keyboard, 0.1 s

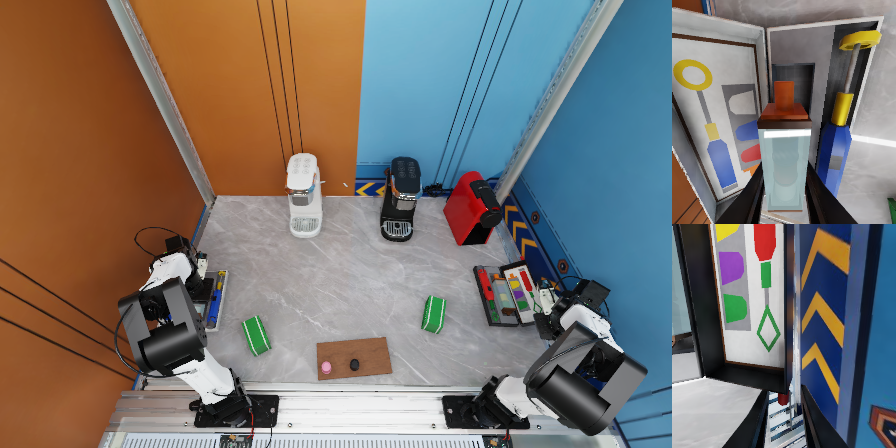R 598 820 314, 39 89 24, 92 -39 -4, 32. L -414 827 399, -19 98 6, 98 19 6, 37. Camera 877, 0 76 64, 100 0 0

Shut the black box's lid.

R> r1 L> x37
